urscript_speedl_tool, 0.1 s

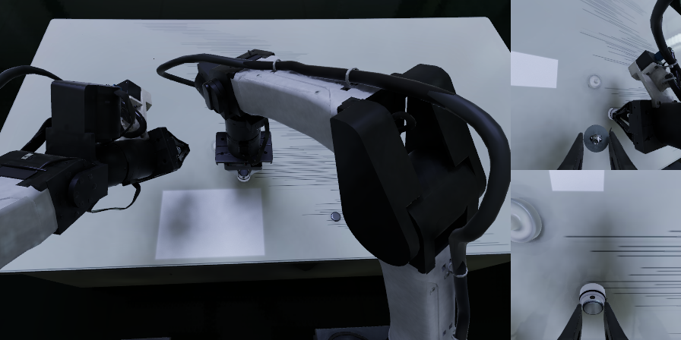R -11 530 283, 1 100 -1, 100 -1 4, 19. L -124 441 269, 39 71 59, 87 -50 4, 23. Camera 561, 2 88 47, 100 -3 0

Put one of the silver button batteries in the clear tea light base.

speedl(in_tool([0.004, -0.009, -0.008, 0.00, 0.00, 0.00]), a=5) # right
rq_move(210) # right
speedl(in_tool([0.000, 0.000, 0.000, 0.00, 0.00, 0.00]), a=5) # left
rq_move(206) # left
